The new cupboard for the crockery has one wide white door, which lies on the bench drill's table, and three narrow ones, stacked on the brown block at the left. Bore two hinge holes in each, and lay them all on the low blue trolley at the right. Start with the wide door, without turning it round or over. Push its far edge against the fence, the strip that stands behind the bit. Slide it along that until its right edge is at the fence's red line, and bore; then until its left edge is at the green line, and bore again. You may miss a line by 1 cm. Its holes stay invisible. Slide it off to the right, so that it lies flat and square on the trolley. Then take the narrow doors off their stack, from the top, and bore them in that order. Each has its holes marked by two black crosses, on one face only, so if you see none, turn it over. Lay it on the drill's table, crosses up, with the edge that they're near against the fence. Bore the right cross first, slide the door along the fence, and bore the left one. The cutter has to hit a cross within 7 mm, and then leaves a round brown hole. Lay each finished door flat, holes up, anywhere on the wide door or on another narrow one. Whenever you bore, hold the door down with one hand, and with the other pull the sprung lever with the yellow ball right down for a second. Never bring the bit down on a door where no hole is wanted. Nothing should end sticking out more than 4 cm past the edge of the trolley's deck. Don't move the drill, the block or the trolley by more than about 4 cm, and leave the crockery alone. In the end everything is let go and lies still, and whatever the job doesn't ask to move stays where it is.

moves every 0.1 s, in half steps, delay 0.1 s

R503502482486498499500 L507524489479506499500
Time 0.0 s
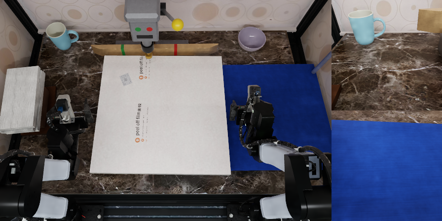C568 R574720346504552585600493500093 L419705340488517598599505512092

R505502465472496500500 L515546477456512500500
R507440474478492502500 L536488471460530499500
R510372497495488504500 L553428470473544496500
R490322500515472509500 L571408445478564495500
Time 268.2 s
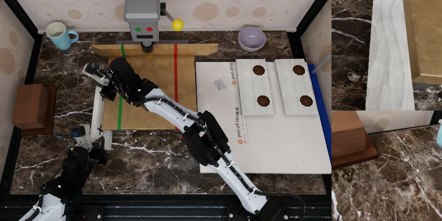C568 R434707358414541529529494595000 L443721311517554582595470500018

R514530489488498489500 L499506496
R508490491488498492500 L499506496
R501454492487498493500 L501508494
R521430494492504499500 L498518488493504508490
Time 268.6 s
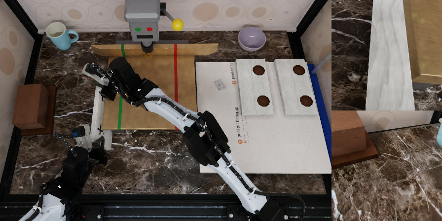C568 R434707357415544528529495596000 L443721311517554582595470500018

R540408498499508508500 L496524485489506512490
R587386484500518513500 L485526481484508521490
R625364473500526513500 L474526475478510530490
R652348475503538516500 L469482487480510529490
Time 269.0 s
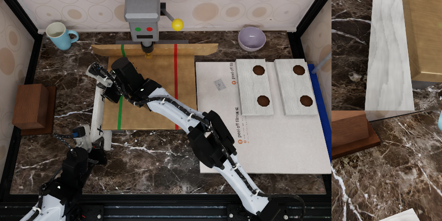C568 R442707353419552528533500594000 L443721310517554582596473499018

R650312489515546524500 L463440502483508524490
R637266494529556533540 L478400510485510504490
R631250497536564535540 L498370517493514488490
R625240492542572536540 L507338528500516462490
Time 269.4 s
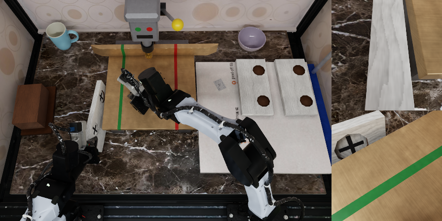C568 R471704344434563541555502584027 L438715309516564575598481495018

R622246486543576534523 L510314538507516442490
R625254476542582533516 L504314543510514427490
R625266463540582530505 L512326540510516420490
R623266467540582530500 L528354531504524417490
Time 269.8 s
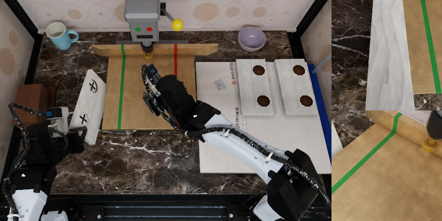C568 R491680340454554570581493559062 L434698313530564571591458499018

R624266475542582530500 L544364529502532416490
R599256505545572536500 L564374528502540413490
R574242528548560543500 L581378524504550409490
R554284554541544541500 L595380526506554403490
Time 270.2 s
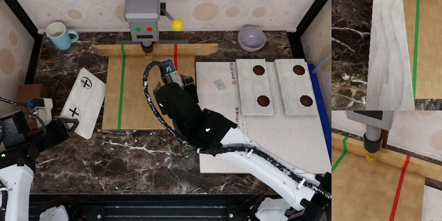C568 R505659337482543588595486527062 L430694317545564563574434513018

R540346571532530536500 L607376524507558394490
R529404551521518526500 L631382528505562388490
R520420528517508525500 L650386533501566381490
R510402502521502529500 L691404526492572375490
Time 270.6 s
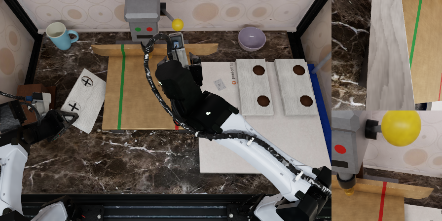C568 R509650347495537593599487511062 L429695321554562557563426521018

R508382494526500533500 L730426520482582370490
R506380495528500534500 L747440513477586367490
R506380495528500534500 L767454505471590366490
R508386494526500533500 L766452504474590369490
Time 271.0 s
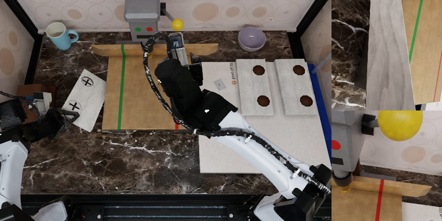C568 R510649348496537593599487510062 L429696323556561556560423524018

R507404492523500528500 L765450499475590371490
R502434496516500520500 L763448498476590372490
R496472501509498511500 L761448495478590374490
R492502506 L760446493479592376490
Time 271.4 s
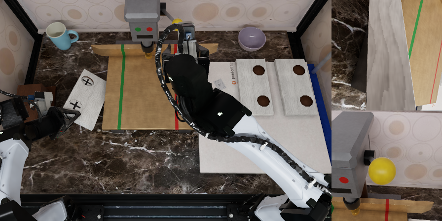C568 R511635347492526596600499509062 L430697324557561556557422526019

R494516505 L758446491480592377490
R493520503 L758446491480592377490
R494522502495498497500 L759446489481592379490
R494522502496498495500 L759446489481592379490
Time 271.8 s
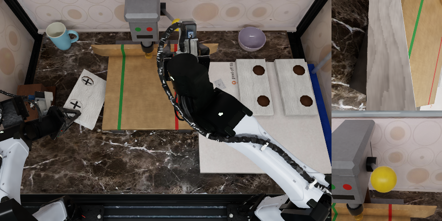C568 R511633347491524597600501509062 L430697324557560556556422527019

R494522502495500494500 L759444489481592379490
R497518503496500495500 L759444489483592377490
R497512503 L759444489483592377490
R501508502 L759444489483592377490
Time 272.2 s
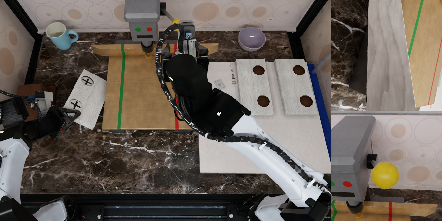C568 R510635347491525596600500509062 L430697324557560556556422527019

R500508500 L759444489483592377490
R500506500 L759444489483592377490
R500506500 L759444489483592377490
R500504500 L759444489483592377490
L759444489483592377490
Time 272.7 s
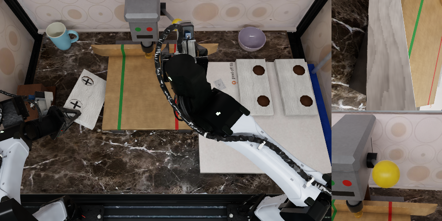C568 R510636347491525596600500509062 L430697324557560556556422527019

R500500500 L500500500500500500490
hold
L507496499
R500496500 L507486505
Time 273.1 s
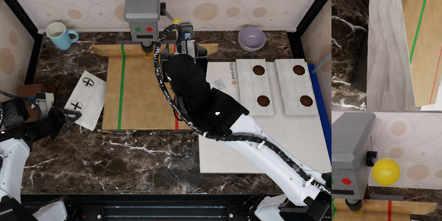C568 R510636347491526596600499509062 L430699323557561555556422529019

R502494499 L506478511506502498490
R502492499 L506478511507502497490
R503492500 L506478511507502497490
R503492500 L506478511507502497490
R502492499 L504478512507502497490
R500492500 L496480511507502497490
R502492499 L485482510507502497490
R503492500 L468484511506496498490
R502494499 L452484511506492498490
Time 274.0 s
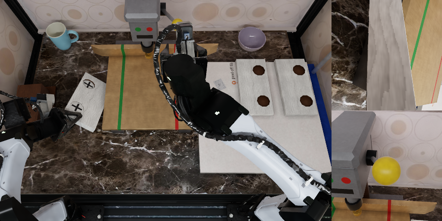C568 R510637347491526596600499509062 L430699323558561554556422529019

R500494500 L437484508504484499490
R500496500 L433484506504480499490
R500496500 L449472500512486493490
L466460496523496487490
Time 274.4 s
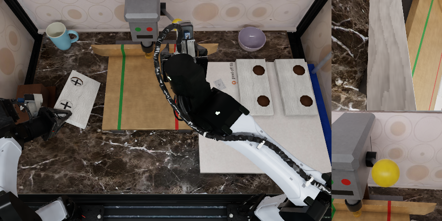C568 R510636347492526596600499509062 L421697324553560560552421532019

L478438495535504477490
L484422493544510472490
L491408492546518465490
L499400493545524461490
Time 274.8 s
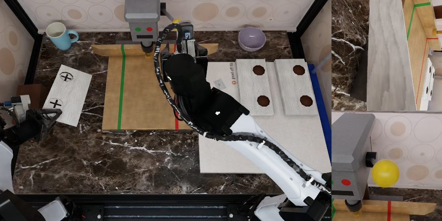C568 R510636347492526596600499509062 L416691324557546568543413523019

L508400491538526459490
L515406483533526455490
L546432481517530458490
L573452482506532459490
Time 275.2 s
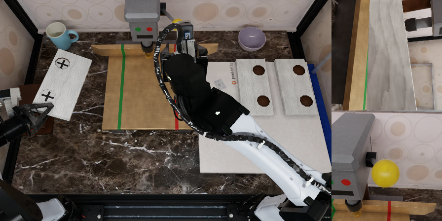C568 R510636347492526596600499509062 L415679324570526566532405503019

L598470490495536463490
L609476501489538465490
L605484515486534470490
L600490522484530474490
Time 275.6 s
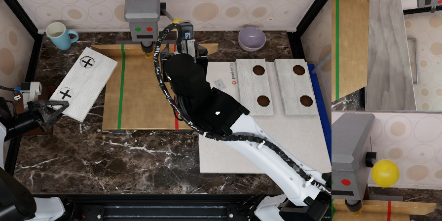C568 R510636347492526596600499509062 L431677324585519549522403499019

L599502515482524478490
L602512505478520482490
L602520492476518486490
L599526492478518492490
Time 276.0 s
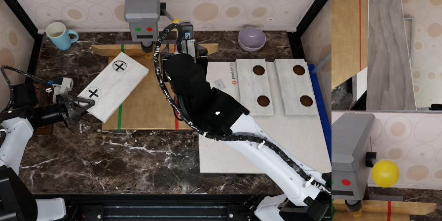C568 R510636347492526596600499509062 L450681325593516531516401505019

L574528496482514497490
L554530500483508501490
L522522508488500502490
L502524512490494503490
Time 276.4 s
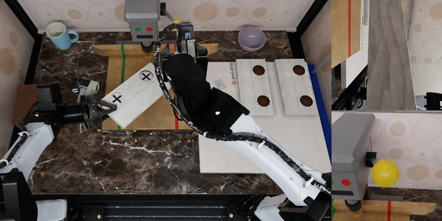C568 R510636347492526596600499509062 L464683322597515517513401511019

L492522509493492503490
L491522508493492503490
L489522506495492504490
L491522505495492504490
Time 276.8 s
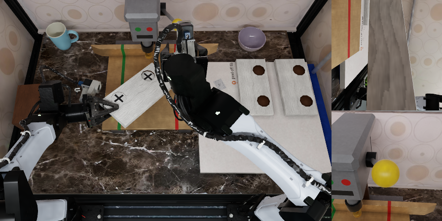C568 R510636347492526596600499509062 L465683323597515517513402512019

L491518505495494504490
L492510506
L494504505
hold
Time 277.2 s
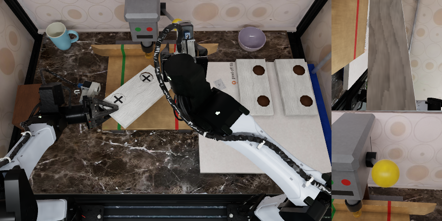C568 R510636347492526596600499509062 L464686324597517520514402515019

hold
hold
hold
hold
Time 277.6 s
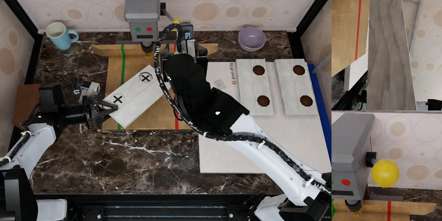C568 R510636347492526596600499509062 L464686324596517520514402515019

L500496500
L500496500
L501494502
L500494503
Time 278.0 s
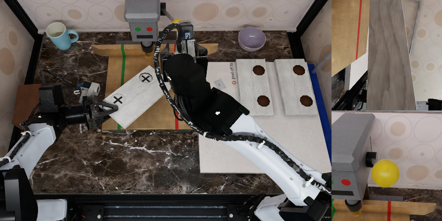C568 R510636347492526596600499509062 L464686323596518520515402515019

L500494503
R500498516 L502526506500500500490
R497496531 L502558509496498501490
R495494551501498502500 L503580516
R496496562 L502588519
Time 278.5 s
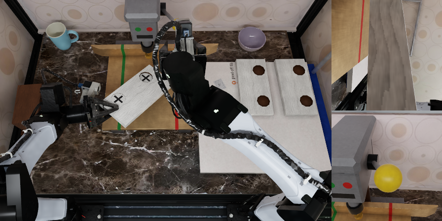C568 R509635349492525596600500509062 L464690325596518520515402515019

R497494569 L503566539
R493490570 L504540556
R491490556 L504520574
R492494545502494499500 L502510588
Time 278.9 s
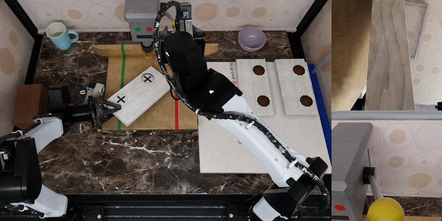C568 R509634360493525597600501507062 L464699331597517519514402516018

R495500525 L503504593497496503490
R497500513 L505500591495496504490
R499500506 L486500581497496505490
R499500506 L463498579499492508490
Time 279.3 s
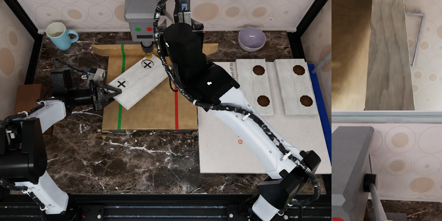C568 R508634364491525597600501509062 L463698345597515518512402517018

R501498504 L444502584511486517490
R501498504 L431510589523480525490
R501498504500500500460 L423516599535476534490
R500498503500500500460 L418520605541474538490
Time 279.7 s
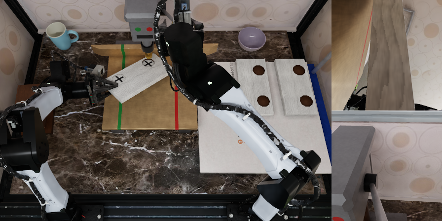C568 R509634364491525596600500509053 L459696350599509514505404528018

R498500501500500500460 L426518606546478537490
R501500502500502500470 L438514599543484534490
R501500502500502500470 L449510593538486528490
R501500502500502500470 L452504587533488522490
